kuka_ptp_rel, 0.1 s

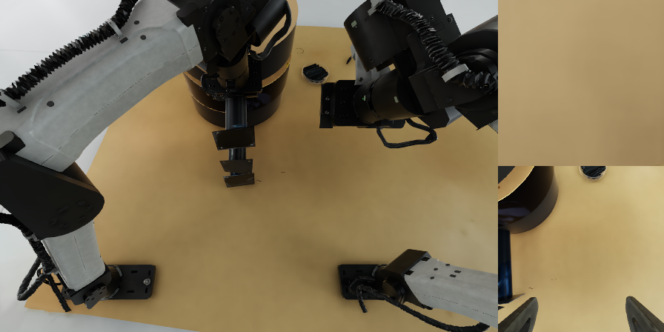R joints 32 78 81 -67 17 29, 289 -187 243, 52 -2 -86, -2 -100 1, 80. L joints -44 121 124 -73 -18 -42, 381 17 204, 46 -2 -89, 3 -100 3, 39. Camera 31 -14 572, 41 1 -91, 0 -100 -1

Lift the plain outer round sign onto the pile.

R: GRIP(80.0)
L: PTP_REL {A1 -0.07, A2 -0.57, A3 -1.87, A4 1.85, A5 -0.11, A6 -0.07}
L: GRIP(0.0)
